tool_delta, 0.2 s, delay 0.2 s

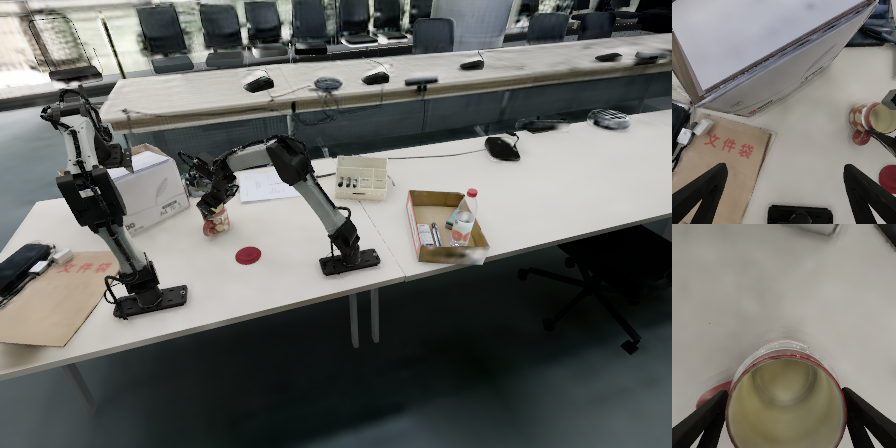R -454 766 1036, -41 90 16, 37 0 93, 92. L -676 538 923, -14 89 43, 96 1 29, 94. Camera 849, 0 63 78, 100 0 0

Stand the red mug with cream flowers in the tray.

R502500494500501501501 L500500500
